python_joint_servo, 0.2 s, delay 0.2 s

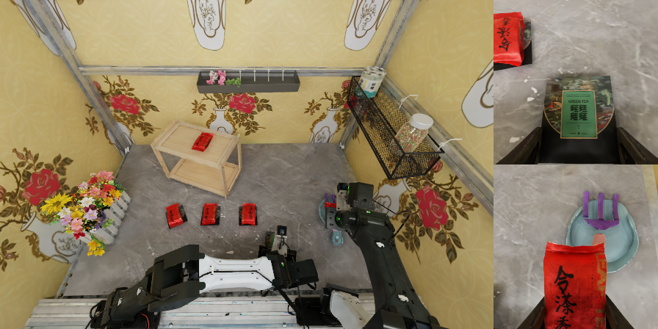R joints -14 62 44 -44 -4 -7, 254 -363 127, 46 -7 -89, -13 -99 1, 50. L joints -82 134 102 -45 -41 -67, 179 -160 40, 67 -7 -74, -15 -99 -5, 75. Camera -60 -61 799, 64 0 -77, -1 -100 -1
right.servo_j([-0.252, 1.086, 0.763, -0.767, -0.063, -0.117])
right.gripper.move(0.050)
left.servo_j([-1.430, 2.344, 1.774, -0.779, -0.708, -1.175])
left.gripper.move(0.075)

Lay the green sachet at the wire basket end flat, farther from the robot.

right.servo_j([-0.480, 1.001, 0.833, -0.971, -0.062, -0.117])
right.gripper.move(0.045)
left.servo_j([-1.247, 2.482, 2.287, -0.938, -0.631, -0.916])
left.gripper.move(0.071)
